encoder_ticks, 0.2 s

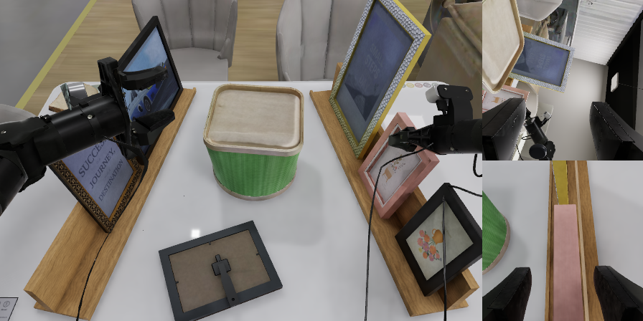R joints -15 111 -93 40 45 -40, 520 -335 181, 65 27 -71, 15 -96 -22, 55. L joints 0 92 -77 -91 45 -1, 450 132 356, 70 -70 -14, 20 1 98, 54. Camera 3 6 706, 67 1 -75, 0 -100 -1
1877,3307,985,2498,2560,1596,55,2046,3095,1176,1013,2556,2035,54

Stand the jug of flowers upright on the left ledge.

1867,3299,978,2481,2590,1613,55,2046,3095,1176,1013,2556,2035,55
